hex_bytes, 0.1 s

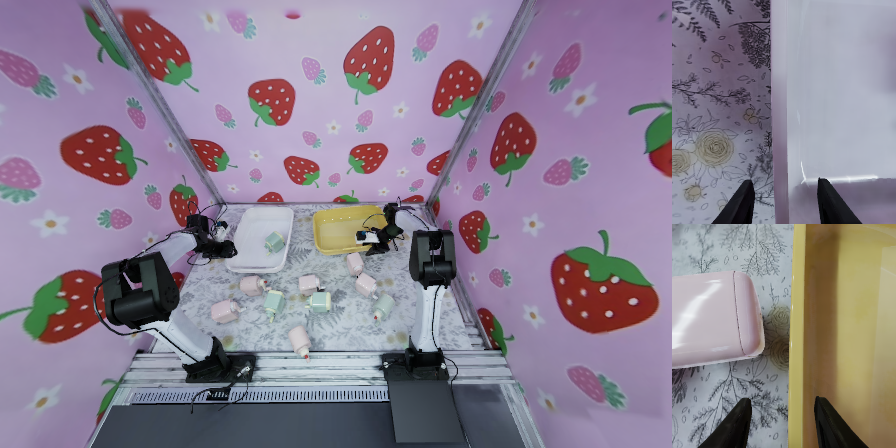R 133 737 469, -57 82 -5, -16 -5 99, 45. L -453 731 443, 9 93 35, 100 -10 0, 44. Camera 801, 0 77 64, 100 0 0

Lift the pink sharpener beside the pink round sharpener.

8FB81373C7E78378318077E27FB6E686679B7167F5
